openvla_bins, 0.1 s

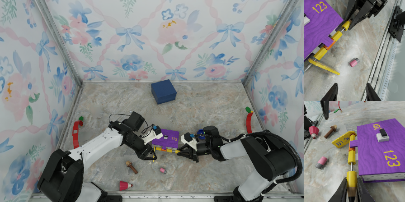R 137 257 877, -91 23 34, 14 -59 79, 16. L 4 243 793, 63 59 50, 39 31 -87, 44. Camera 881, 0 -62 -78

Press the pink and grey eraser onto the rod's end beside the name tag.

128 128 128 128 128 128 26 129 130 129 134 136 136 122
